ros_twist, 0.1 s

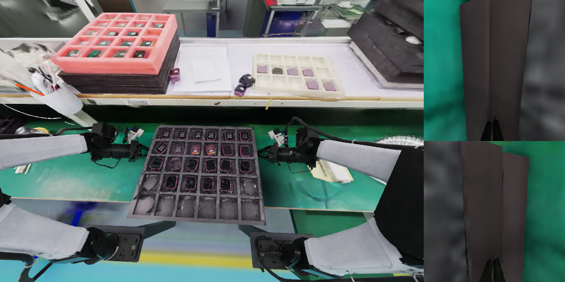R 341 -235 55, 25 79 -55, -2 -57 -82, 0. L 337 230 50, 23 -79 -57, 1 -58 81, 0. Camera 119 -53 567, 48 3 -88, 3 -100 -1

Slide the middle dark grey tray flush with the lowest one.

right_twist: {linear: {x: -0.014, y: -0.066, z: 0.014}, angular: {x: -0.13, y: 0.01, z: 0.02}}
right_gripper: {position: 0.000}
left_twist: {linear: {x: -0.011, y: 0.058, z: 0.025}, angular: {x: 0.11, y: -0.04, z: -0.09}}
left_gripper: {position: 0.000}
